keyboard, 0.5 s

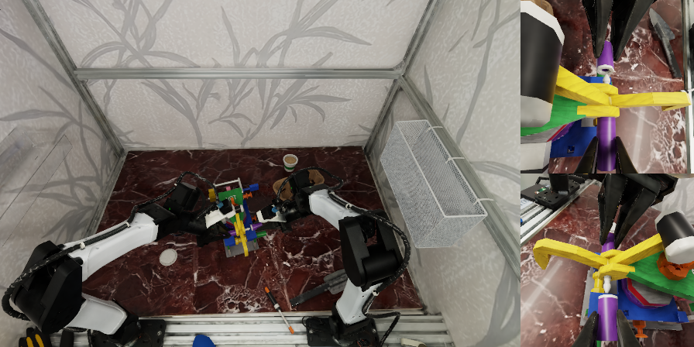R -4 754 401, -86 48 -14, -29 -25 93, 18. L -108 753 373, 72 69 9, 26 -15 -95, 16. Camera 892, 0 78 63, 100 0 0

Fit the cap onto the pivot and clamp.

R> x18 L> x16
